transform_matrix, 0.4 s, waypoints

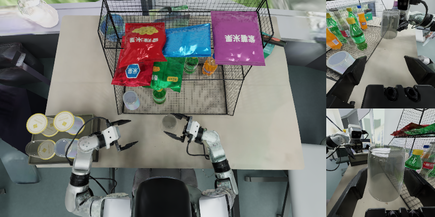R 267 -25 133, 35 93 4, 94 -35 0, 69. L 238 122 134, 31 -86 -39, -94 -34 -1, 81. Camera 136 -3 843, 26 0 -96, -3 -100 -1
right matrix: -0.017 0.935 0.353 0.267 -0.041 -0.354 0.935 -0.025 0.999 0.001 0.044 0.133; gripper: 0.069
left matrix: 0.122 -0.942 0.314 0.238 -0.376 -0.336 -0.863 0.122 0.919 -0.013 -0.395 0.134; gripper: 0.081

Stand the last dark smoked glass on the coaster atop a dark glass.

right matrix: 0.006 0.977 0.213 0.247 -0.031 -0.213 0.977 0.002 0.999 -0.013 0.029 0.099; gripper: 0.055
left matrix: 0.086 -0.974 0.208 0.229 -0.342 -0.225 -0.912 0.097 0.936 0.008 -0.352 0.124; gripper: 0.082
